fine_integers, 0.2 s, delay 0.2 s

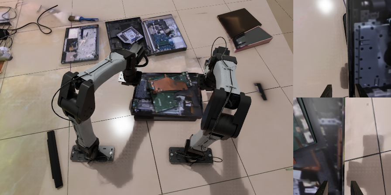R 303 -302 113, 15 1 -99, -7 -100 -2, 30. L 326 57 108, 14 0 -99, -14 -99 -2, 30. Camera -146 -41 847, 47 2 -88, 2 -100 -1
30281,-30246,11344,-31158,1151,-2422,2952,32596,5657,10759,-31182,2165,-2123,2982

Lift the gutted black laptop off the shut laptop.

30379,-30625,11221,-31246,1180,-2458,2935,33160,4986,11066,-31311,1960,-2378,2948
